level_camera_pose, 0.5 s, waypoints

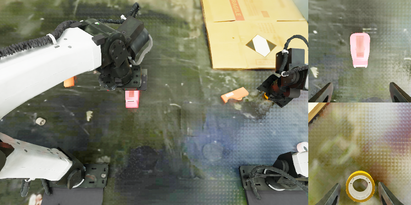R 462 576 328, 38 87 30, 63 -1 -77, 58. L -88 464 293, 1 98 22, 100 -1 -1, 87. Camera 595, 0 89 45, 100 0 0
R615644332538587530563499423058 L478616323501598522600499499087

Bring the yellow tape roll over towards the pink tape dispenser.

R615643332538587530563499423000 L478616323501598522600499499088
